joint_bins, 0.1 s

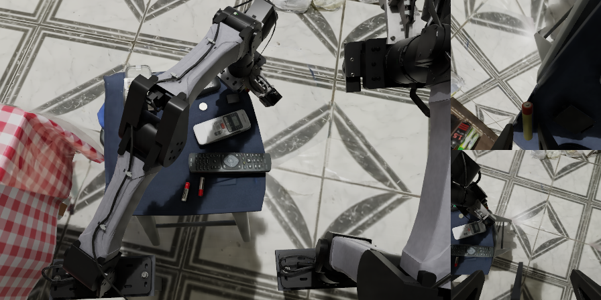R joints -12 76 99 -84 -6 -13, 277 -269 310, 50 1 -86, 4 -100 1, 92. L joints -36 149 136 -68 -2 101, 441 -75 8, 15 -5 -99, -67 73 -14, 27. Camera -43 -28 814, 36 0 -93, -4 -100 -1

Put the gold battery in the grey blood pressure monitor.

128 128 128 128 128 128 255 128 128 128 128 128 128 75
